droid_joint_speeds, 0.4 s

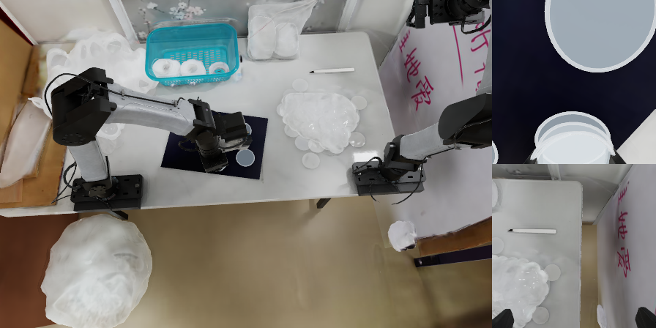R joints -12 75 97 -85 -7 -13, 268 -442 319, 47 2 -88, 3 -100 0, 95. L joints -78 105 62 -45 0 -5, 67 96 20, 1 -2 -100, -96 -29 0, 49. Camera -286 13 872, 37 -1 -93, -6 -100 -1

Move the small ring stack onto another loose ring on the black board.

[0.00, 0.00, 0.00, 0.00, 0.00, 0.00, 0.00, 0.00, 0.00, 0.00, 0.00, 0.00, 0.00, 0.55]
